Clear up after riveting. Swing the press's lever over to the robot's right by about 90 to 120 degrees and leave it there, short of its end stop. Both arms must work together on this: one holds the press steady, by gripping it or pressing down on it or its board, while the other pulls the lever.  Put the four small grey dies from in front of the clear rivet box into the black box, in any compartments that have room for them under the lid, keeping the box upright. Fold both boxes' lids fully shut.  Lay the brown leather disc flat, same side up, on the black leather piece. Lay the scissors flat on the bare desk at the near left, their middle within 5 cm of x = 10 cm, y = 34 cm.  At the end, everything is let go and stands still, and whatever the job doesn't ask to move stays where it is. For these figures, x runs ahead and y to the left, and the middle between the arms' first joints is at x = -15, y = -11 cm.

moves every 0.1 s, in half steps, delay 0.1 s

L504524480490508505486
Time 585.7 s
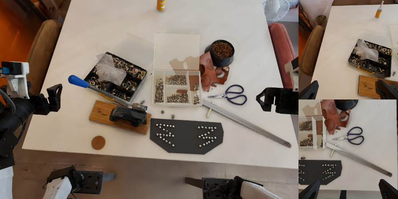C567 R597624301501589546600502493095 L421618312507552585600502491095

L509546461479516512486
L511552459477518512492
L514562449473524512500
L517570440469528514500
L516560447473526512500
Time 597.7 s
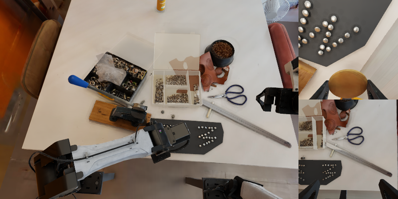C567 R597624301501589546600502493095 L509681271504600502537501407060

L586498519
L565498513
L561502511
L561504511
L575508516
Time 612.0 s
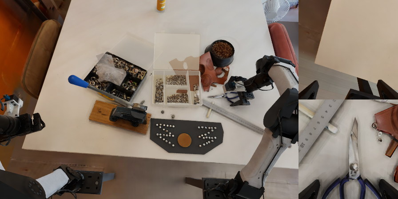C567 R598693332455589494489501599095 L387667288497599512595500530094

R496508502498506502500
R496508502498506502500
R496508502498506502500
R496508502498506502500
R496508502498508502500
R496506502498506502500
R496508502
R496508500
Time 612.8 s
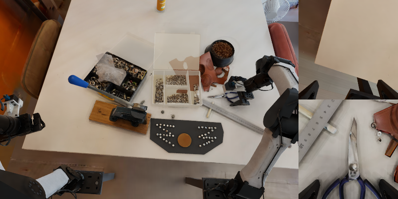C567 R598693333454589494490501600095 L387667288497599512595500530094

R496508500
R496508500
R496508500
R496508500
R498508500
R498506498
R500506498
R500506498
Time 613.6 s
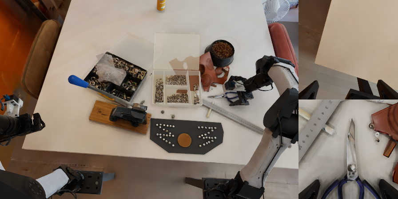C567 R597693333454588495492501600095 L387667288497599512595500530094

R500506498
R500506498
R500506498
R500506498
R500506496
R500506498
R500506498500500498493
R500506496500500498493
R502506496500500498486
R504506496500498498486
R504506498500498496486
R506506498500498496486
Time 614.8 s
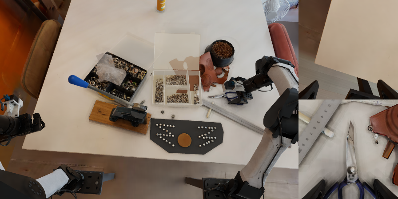C567 R596693333452588496493501600076 L387667288497599512595500530094

R508506497500498496486
R508506497500496494486
R510506497500498494486
R510508497500498494486
R510508497500498494493
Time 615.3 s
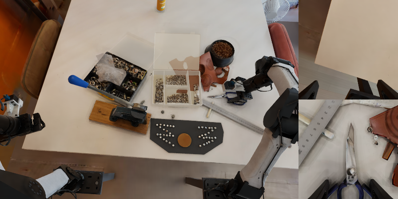C567 R596693333451587496493501600065 L387667288497599512595500530094

R510508497500498494493
R510506497500498494493
R510506497500498494490
R510508497500498494490
R510508497500498494490
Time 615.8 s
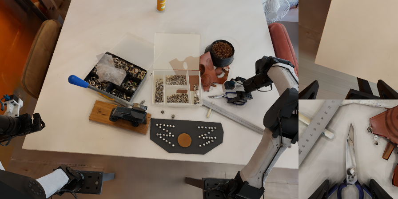C567 R596693333451587496493501600065 L387667288497599512595500530094

R510508497500498494490
R510508497500498494490
R510506497500498494490
R510508497500498494490
R510468501500498494490
R511428507500498494490
R506392496500500494490
R496362478502504496490
R472378446498510498490
R455388431502514498490
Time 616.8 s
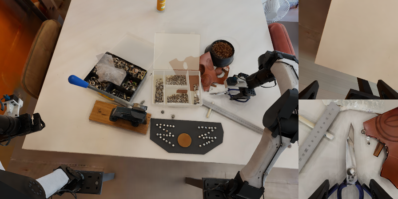C567 R596686334453588495494503600065 L387667288497599512595500530094

R440404426504518498490
R459426457510514497490
R458444475514516497490
R450458478516518499490
R433460467514520499490
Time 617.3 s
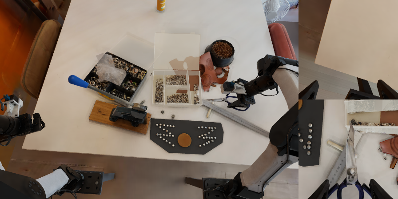C567 R585678319454588494503509600065 L387667288497599512595500530094

R444452482518516501490
R447450490520518500490
R447456486520520500490
R434460473516522501490
R445456484516518503490
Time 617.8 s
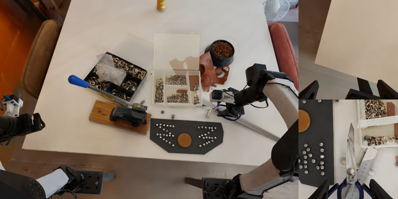C567 R572677309455589498512508599065 L387667288497599512595500530094

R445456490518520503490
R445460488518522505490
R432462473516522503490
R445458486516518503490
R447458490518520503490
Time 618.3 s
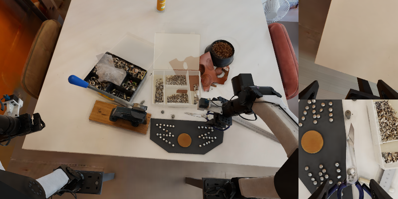C567 R560676301456590502519507598061 L387667288497599512595500530094

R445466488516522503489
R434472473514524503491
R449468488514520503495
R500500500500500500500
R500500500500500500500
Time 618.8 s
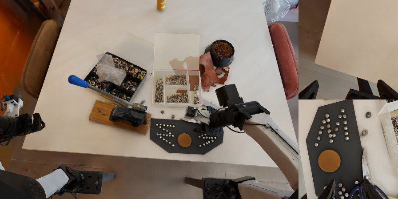C567 R548676293456589505526508596046 L387667288497599512595500530094

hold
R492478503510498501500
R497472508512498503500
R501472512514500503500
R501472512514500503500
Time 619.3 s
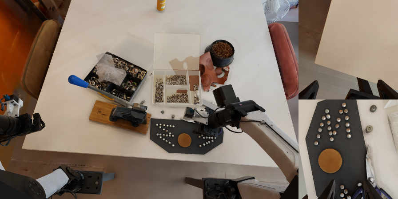C567 R548679292457590501526512596046 L387667288497599512595500530094

R501472512514500503500
R501470512514500503500
R501470514514500503500
R509470513514498503500
R529470516516496503500
R557470516518492503500
R579468512520488504500
R585468505522484504500
R572466498523480506500
R548466496521480506500
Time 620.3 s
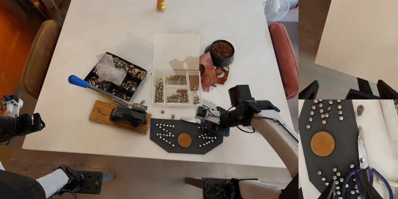C567 R561679293457590503527509596046 L387667288497599512595500530094

R522466498519482507500
R504466502516486505500
R498466504514490505500
R500468506514494505500
R501468508514496505500
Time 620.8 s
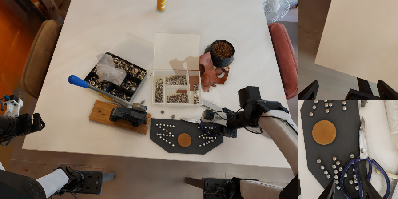C567 R566679292456590502520507598046 L387667288497599512595500530094

R501468508514496503500
R501468508514498503500
R501468508514498503500
R501468508514498503500
R501468508512498503500
R501470508512498503500
R501470508512498503500
R501470508512498503500
R501470508512498503500
R501470508512498503500
R501472510512498503500
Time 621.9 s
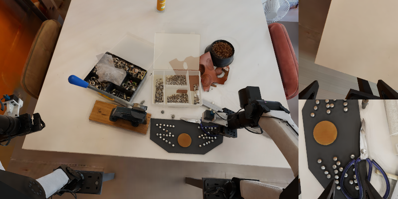C567 R565678292455589503519506598046 L387667288497599512595500530094

R503478510510498503500
R503486508506498502500
R500492506
R500492506
R500494506
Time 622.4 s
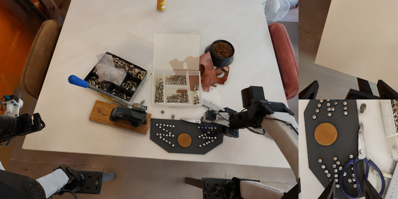C567 R566676292454589506518503598046 L387667288497599512595500530094

R500494506
R500494506
R500494506
R500494506
R500494506
R500494506
R500496504
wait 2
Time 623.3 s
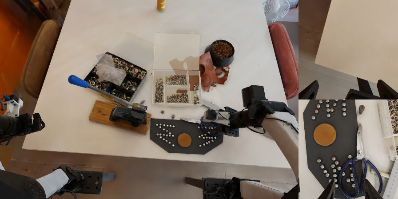C567 R566675293454589507518502598046 L387667288497599512595500530094

hold
R491524513500502500540
R484544521500502500540
R478560526500502500526
R479558516496502500506
R483554513
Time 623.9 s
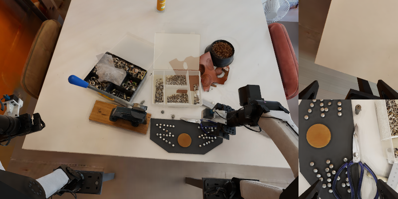C567 R564680296454588508517501599090 L387667288497599512595500530094

R487546515
R487548511
R486546505
R490538503
R492536501
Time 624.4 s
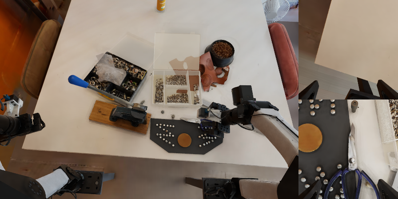C567 R562685299454588509518499598091 L387667288497599512595500530094

R494538498494502500500
R492540495492502501500
R492540495492502501500
R491536493494502500500
R491530493494500500500
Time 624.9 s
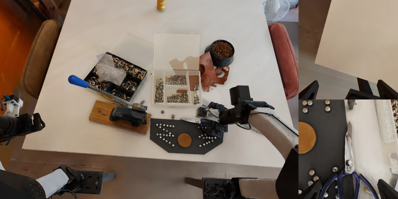C567 R562688300454588510518499598091 L387667288497599512595500530094

R493526490494500500500
R493524490492500501500
R493522489492500501500
R493520489492500501500
R493520489494500500500
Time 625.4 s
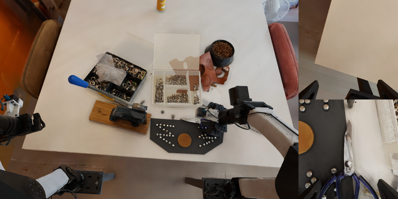C567 R562689300454588510518499598091 L387667288497599512595500530094

R493520489494500500500
R493520490494500500500
R493520489494500500500
R493520489492500501500
R493520489492500501500
R493520489492500501500
R493520489492500501500
R493520489494500500500
R495516488
R497510492
R498506496
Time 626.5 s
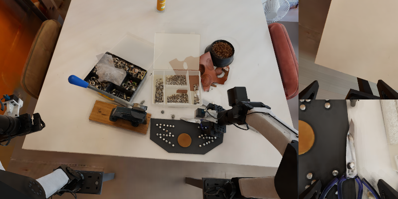C567 R561691300454588508518500598091 L387667288497599512595500530094

R498506496
R498506496
R498506496
R498506494
R498506494
R498506494
R498504496
R500504496
R500504496498502500493
R500504496498502500493
R500504496498502500486
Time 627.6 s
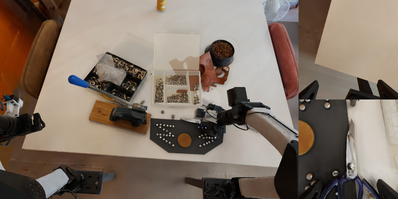C567 R561691300454588508518501598086 L387667288497599512595500530094

R500504496498500500486
R500504496498500498486
R500504494496500498486
R502506494496500498486
R506508496498502496486
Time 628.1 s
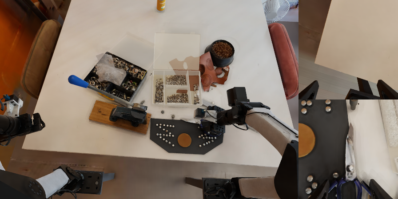C567 R560690300452587508518501598063 L387667288497599512595500530094

R508510495498502494486
R510510495497500492492
R510510497497500492500
R512510499499500492500
R512510499499500492500
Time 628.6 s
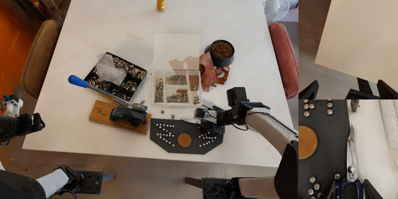C567 R560690299451587507518502598047 L387667288497599512595500530094

R512510499499500492500
R512510499499500492500
R512510499499500492500
R510510499499500492500
R510510499499500492500
R510508499500500494500
R508508499500500494500
R508508499500500494500
R508508499500500494500
R508508499500500494500
R508508499500500494500
R508508499500500494500
R508480499500500494500
R508452499
R513428493500500494540
R511404489502500498540
R513412481502500504526
R512432473501500508505
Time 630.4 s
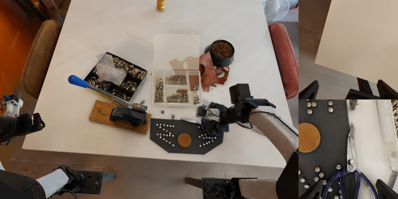C567 R563682299457590508518500598088 L387667288497599512595500530094

R514456469499500508500
R508464473499498508500
R504466480503498508500
R503466482503498510500
R503466484505498510500
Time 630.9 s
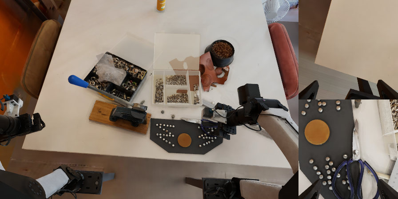C567 R567679295458590506519503598090 L387667288497599512595500530094

R503466482503498510500
R499468484505498510500
R495470488505498510500
R491474493505498510500
R491476493503498510500
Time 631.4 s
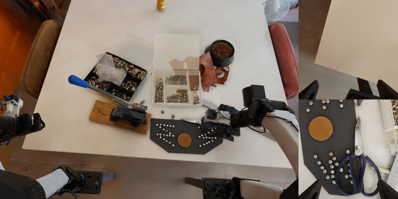C567 R568677293458590506519502598090 L387667288497599512595500530094

R492476495503500510500
R492476495503500510500
R490476497505500510500
R490476497505500510500
R490476499505500510500
R490476499505500510500
R490476499505500510500
R490476499505500510500
R490476499505500510500
R490478499505500510500
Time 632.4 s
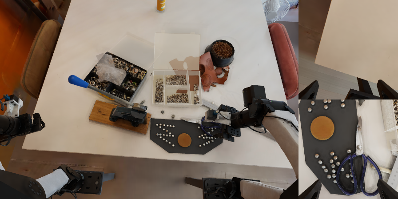C567 R568677293457590505518503598090 L387667288497599512595500530094

R490482501505500510500
R492488503503500508500
R492492503
R494492502
R494492502
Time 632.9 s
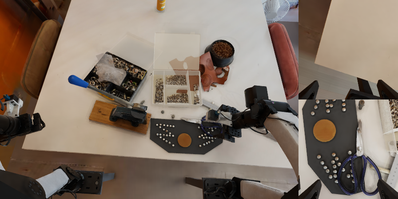C567 R568675292455589506518502598090 L387667288497599512595500530094

R494492502
R494492504
R494492504
R496494504
R496494504
R496494504
R496494504
R501522514502502502493
R504544522502504502493
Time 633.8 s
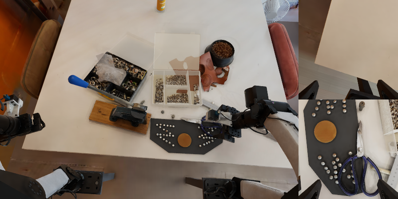C567 R568675292454589506518502598089 L387667288497599512595500530094

R506562526502506502486
R506568522498506502486
R503546518500504502486
R502538520502504500486
R501536516502504502486
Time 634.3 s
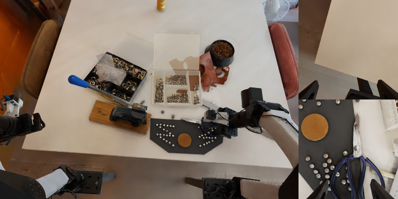C567 R569683295454589508519502598065 L387667288497599512595500530094

R501540510498504502486
R500538506498504502491
R498534506
R498532504
R498532504
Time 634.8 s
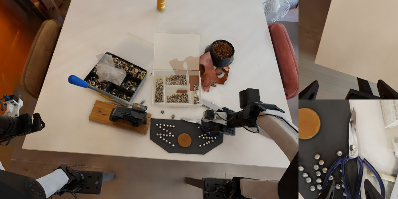C567 R569688297455589509520500598048 L387667288497599512595500530094

R498532502
R498528502
R498524498496504500500
R498524496494504500500
R500522494494504500500
